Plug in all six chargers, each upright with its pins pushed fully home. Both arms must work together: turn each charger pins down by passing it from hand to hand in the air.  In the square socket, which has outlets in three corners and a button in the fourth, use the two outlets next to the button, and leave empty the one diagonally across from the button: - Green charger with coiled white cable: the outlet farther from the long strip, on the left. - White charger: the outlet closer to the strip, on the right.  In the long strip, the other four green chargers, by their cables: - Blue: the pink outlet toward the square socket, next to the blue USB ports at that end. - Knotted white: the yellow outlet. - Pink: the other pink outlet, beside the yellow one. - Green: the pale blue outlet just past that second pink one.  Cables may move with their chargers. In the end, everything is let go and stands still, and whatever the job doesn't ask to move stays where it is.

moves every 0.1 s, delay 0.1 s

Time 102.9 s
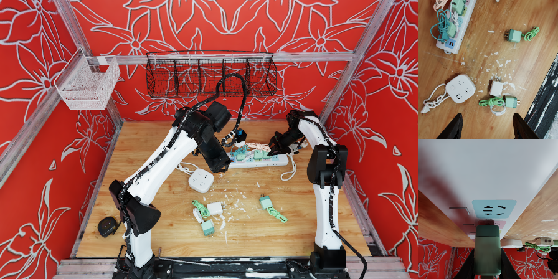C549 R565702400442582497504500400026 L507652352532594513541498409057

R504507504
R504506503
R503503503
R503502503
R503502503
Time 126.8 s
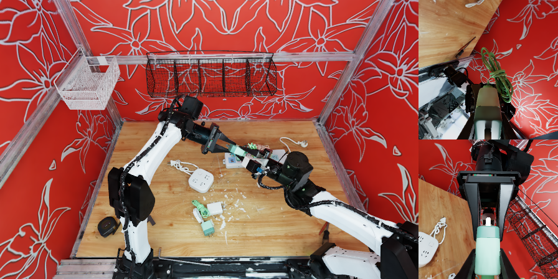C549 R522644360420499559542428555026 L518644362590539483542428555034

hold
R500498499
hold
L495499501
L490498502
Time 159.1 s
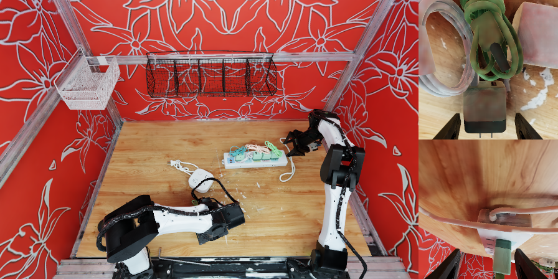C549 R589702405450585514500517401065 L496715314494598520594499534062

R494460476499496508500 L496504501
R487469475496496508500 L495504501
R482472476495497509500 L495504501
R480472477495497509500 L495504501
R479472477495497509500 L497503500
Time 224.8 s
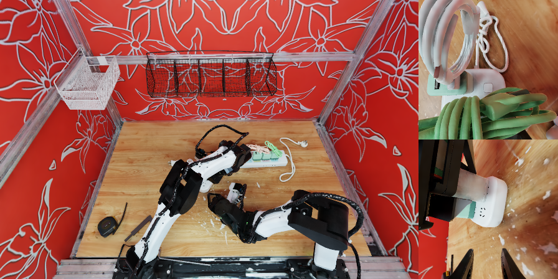C549 R497705347454546576556582485033 L493704373450581531552499585057

R508478489 L498495503502501503500
R511471484 L500492505503501504500
R514472481 L501489505504502504500
R517479481499502497500 L504482503504502504500
R518484482498502495500 L508476503505502503500
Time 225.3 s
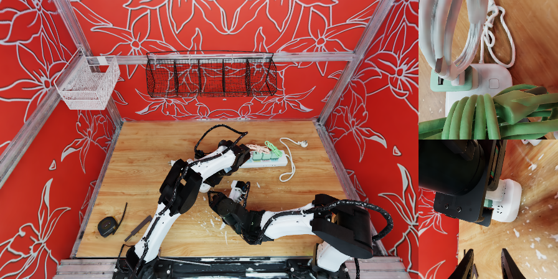C549 R498692344451542577552584487033 L493705371451583527551503586068

R517493486498502495500 L513468501507501502500
R515498489498502495500 L514465499508501501500
R511503493498502496500 L516464495509501499500
R509506495498501496500 L516464494510501498500
R507505497499501497500 L513466496511500497500
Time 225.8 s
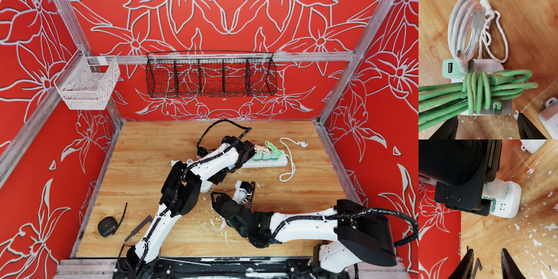C549 R501687340453544577554583486033 L497698370453584528551500586068

R506503497 L511464500512500496500
R505502497 L507466503511500497500
R505502497 L505467505511501498500
R504502497 L504469506511501498500
R503502498 L504471506510501499500
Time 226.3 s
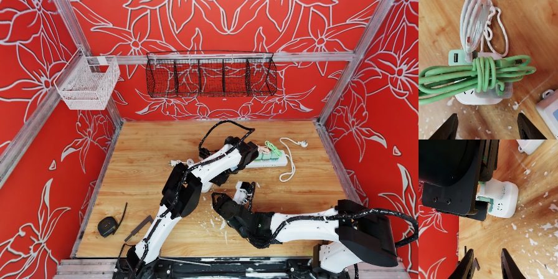C549 R502688339454545577555582486033 L499696368455584529551498586068

R502502499 L504471506510501499500
R501502500 L504472506510501499500
L503475506509501499500
L500481506508501501500
L498490506505501502500
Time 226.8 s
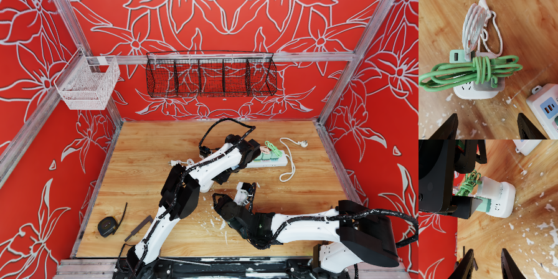C549 R503688339455545577556581485033 L501690368457584533551492586068

L497498504503500502500
L498502502
L499502501
L500503500
L500503500
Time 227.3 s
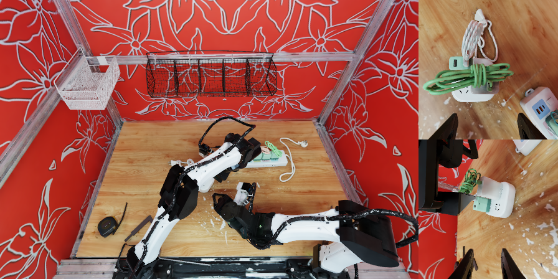C549 R503688339455545577556581485033 L500688369456582537551489585068

L500503500
L500503500
L500503500
L500503500
L501502500
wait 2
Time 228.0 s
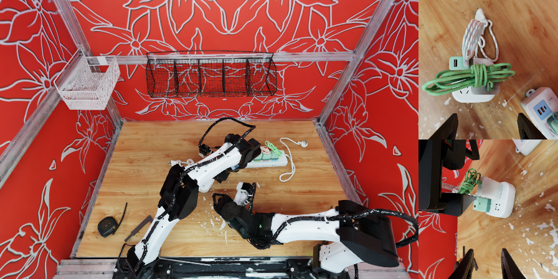C549 R503688339455545577556581485033 L500688369456582537551489585068

hold
hold
hold
hold
hold
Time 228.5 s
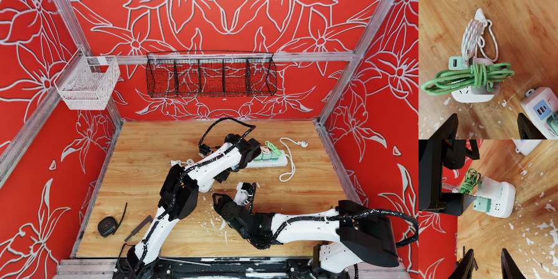C549 R503688339454545577556581485033 L500688369456582537551489585068

hold
hold
hold
hold
hold
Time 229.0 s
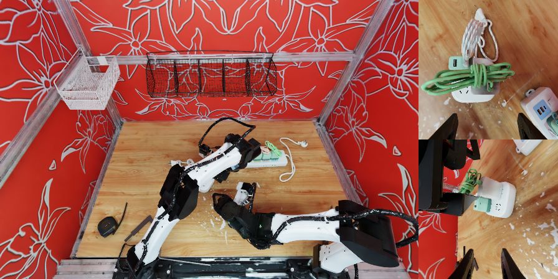C549 R503688339454545577556582485033 L500688369456582537551489585068

hold
hold
hold
hold
hold
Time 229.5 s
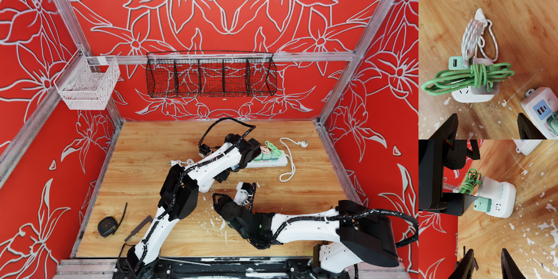C549 R503688339454545577556582485033 L500688369456582537551489585068

done
